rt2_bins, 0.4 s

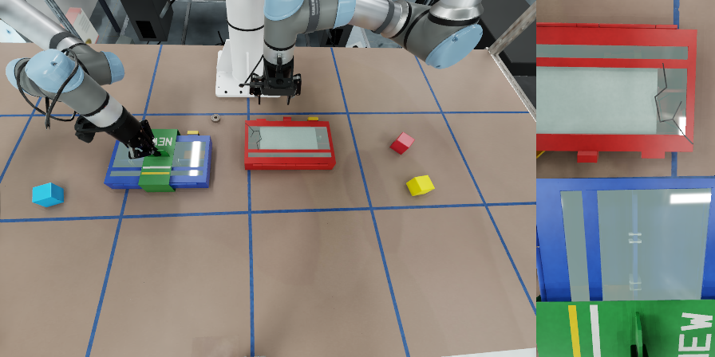R 421 -291 88, 0 24 -97, -100 2 0, 4. L 282 80 150, -6 0 -100, -3 -100 0, 88. Camera 803 7 704, -41 7 -91, 5 100 5

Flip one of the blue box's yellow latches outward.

0 128 128 128 128 128 128 255 142 43 103 129 149 128 0
